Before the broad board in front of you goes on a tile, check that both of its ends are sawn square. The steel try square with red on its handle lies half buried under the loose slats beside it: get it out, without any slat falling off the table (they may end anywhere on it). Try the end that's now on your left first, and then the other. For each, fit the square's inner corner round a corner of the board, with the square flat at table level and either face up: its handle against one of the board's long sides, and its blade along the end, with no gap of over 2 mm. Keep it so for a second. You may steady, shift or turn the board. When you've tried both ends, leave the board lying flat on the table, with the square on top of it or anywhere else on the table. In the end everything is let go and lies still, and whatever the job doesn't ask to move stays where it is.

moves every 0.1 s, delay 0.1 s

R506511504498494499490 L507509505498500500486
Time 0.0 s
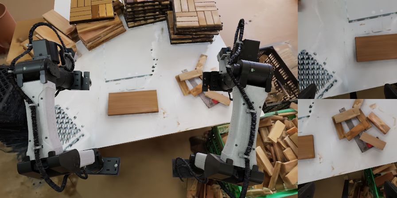C562 R561640341499588547600502498094 L427645343502589545600498499094

R512521509495489497490 L514518511496499500486
R521539518491479495495 L525534521493498500492
R527551526489471494500 L532545529491497501500
R531558530489465493500 L534550535490495501500
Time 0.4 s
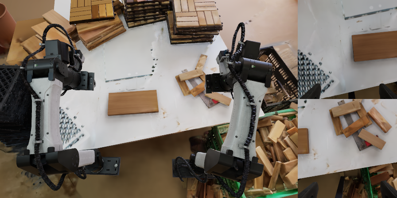C562 R566648343498592539600500507085 L433652346504592539600497496081

R531558531490461493500 L534550538491493501500
R531556531491459492500 L534549538492492501500
R531556530491459492500 L535549537492492502500
R532557529490459492500 L536550536491492502500
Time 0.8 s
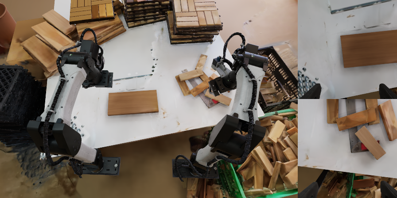C562 R576669352492597522592498539085 L445669357504596526600497498081

R535556529490460491500 L536550536491492502500
R539552529490461490500 L537545539493493501500
R541550528490461489500 L538541540494493500500
R534540520492468491500 L539541539493494500500
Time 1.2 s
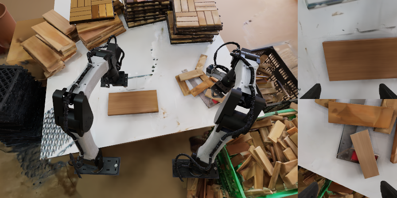C562 R587691363493600506568500574085 L459690369501599511600499502081

R526532512493474492500 L540543536492494501500
R516521504495483495500 L536540528491495500500
R512515502497490496500 L531535520491496500500
R508514501498494498500 L517525507492496501500
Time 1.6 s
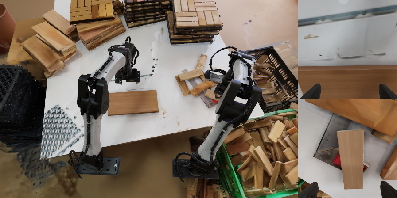C562 R592700367498600500553501585085 L470703381500600507600499505081

R506517499498497499500 L508517497493497501500
R503515496497498500500 L502514489493498501500
R502514493496499500500 L501514490494499501500
R501512492495499501500 L501514490494499501500
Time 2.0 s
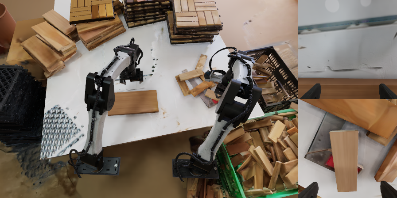C562 R593702369500600503550497586085 L473708385500600505600500507081

R501510492495499501500 L501514490494499501500
R500510491495499501500 L501513489494499501500
R500510491495499501500 L501512489494500500500
R500508492495500501500 L501512490494500500500
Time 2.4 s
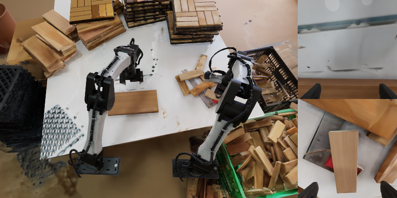C562 R593703369500600503550498587085 L473709384500600504600500508081

R500506494496500501500 L502510492495500500500
R500502495 L501506493497500501500
R499499496 L501502495
R498498497 L500498496
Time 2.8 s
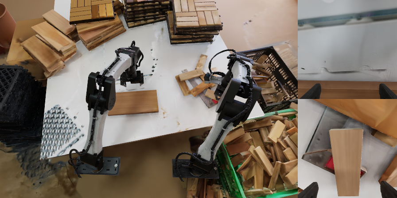C562 R593705368499600500550500587085 L473712383500600501600500508081

R498498497 L499497498
R498498497 L498497499
R498498498 L498497499
R499498499 L498497499
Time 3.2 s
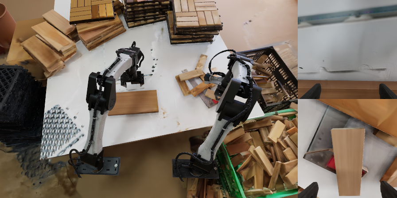C562 R593705367499600499550501587085 L473712382500600500600500508081

R499498500 L498497499
R500498501 L498497499
R500498501 L498497499
R500498502 L498497500
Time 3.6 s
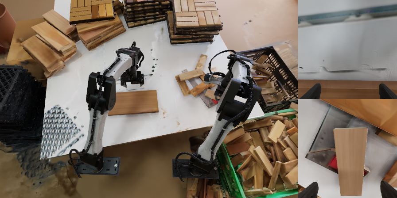C562 R593705366499600498550502587085 L473712382500600500600500508081

R500498502 L498497500
R501498501 L499497500
R501498501 L500497501
R501498502 L500497501
R501498502 L500497501
R501498501 L500497501
L500497501
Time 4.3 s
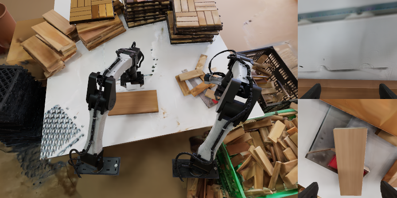C562 R593705367499600498550502587085 L473713382499600499600501508081

L501497501
L501497501
R501506500500500500494 L501504501
R503512499500500500494 L500511501
R504520498 L501517502
R505527498 L503518506503500498500
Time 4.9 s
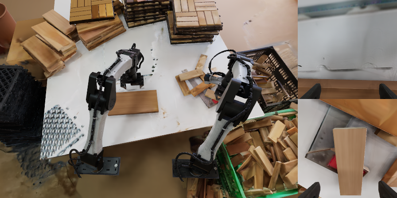C562 R593705367499600498550502587079 L473715380498600497600502508081

R505532498 L504513509504500498500
R506532500 L504508510504500498500
R505526502 L505504506504500498500
R504520503 L504503500503500498500
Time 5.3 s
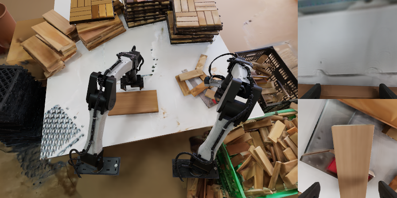C562 R594711365498600497550503586079 L472718379499600497600502508081

R503515503 L503503496503500499500
R502514501 L504498495504501498500
R501514501501499499460 L503497492503501499500
R501512500500499500460 L504498489502502499500
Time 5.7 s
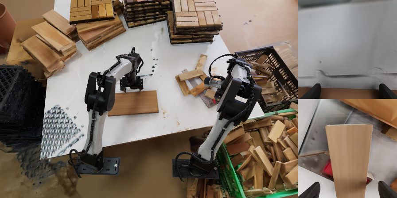C562 R595713366499600498550502587060 L472719377499600499600501508081

R501508501500499500466 L504499488501503499500
R501506501500500500482 L504500487501503499500
R501506501500500500482 L503501486500503500500
R500505500500500500482 L504501486500504500500
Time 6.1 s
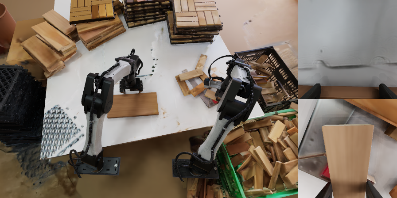C562 R595713366499600498549502587045 L471718374499600500600501507081

R500496499 L503502485500504500500
R501486498 L503502485500504500500
R497477496500502500490 L502502484500504500500
R494468495500504500490 L503502485499505500500
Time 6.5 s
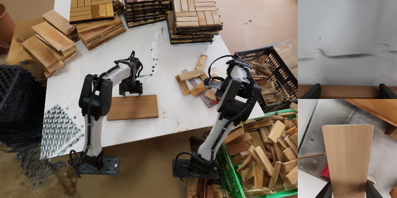C562 R595713366499600499549502587045 L471718370499600501600501506081

R475469487500514500490 L502502485499505500500
R456469480500524500490 L503502485499505500500
R441470472500532500490 L503497493499504500500
R433471475502535499490 L503491501499504500500
